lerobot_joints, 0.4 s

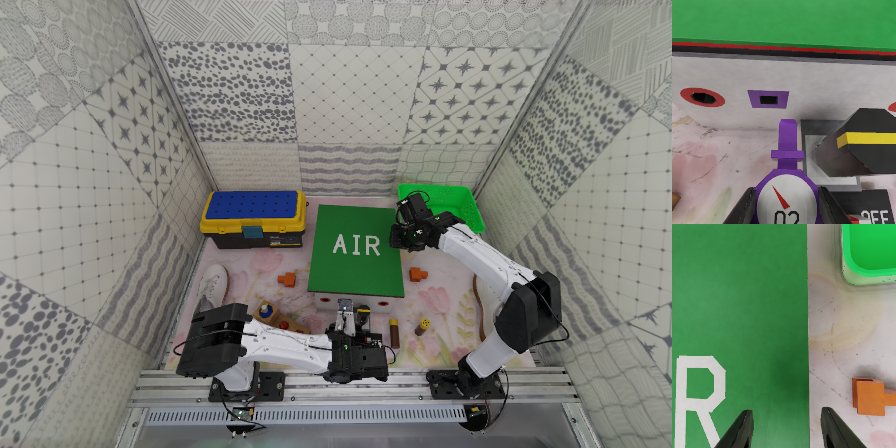R joints 27 94 83 -49 6 30, 376 -141 178, 47 12 -88, -7 -98 -17, 44. L joints -89 88 52 -43 -50 -81, 133 32 105, 75 -11 -65, -8 -99 6, 37. Camera -132 80 886, 63 -2 -77, -1 -100 2
{"right_j1.pos": 26.5, "right_j2.pos": 94.3, "right_j3.pos": 82.8, "right_j4.pos": -49.5, "right_j5.pos": 6.1, "right_j6.pos": 30.5, "right_grip.pos": 49, "left_j1.pos": -88.7, "left_j2.pos": 88.4, "left_j3.pos": 51.7, "left_j4.pos": -42.9, "left_j5.pos": -49.5, "left_j6.pos": -80.5, "left_grip.pos": 41}

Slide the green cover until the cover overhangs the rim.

{"right_j1.pos": 26.9, "right_j2.pos": 95.3, "right_j3.pos": 83.5, "right_j4.pos": -52.1, "right_j5.pos": 8.0, "right_j6.pos": 30.1, "right_grip.pos": 49, "left_j1.pos": -87.8, "left_j2.pos": 90.2, "left_j3.pos": 49.6, "left_j4.pos": -42.3, "left_j5.pos": -50.6, "left_j6.pos": -79.7, "left_grip.pos": 0}
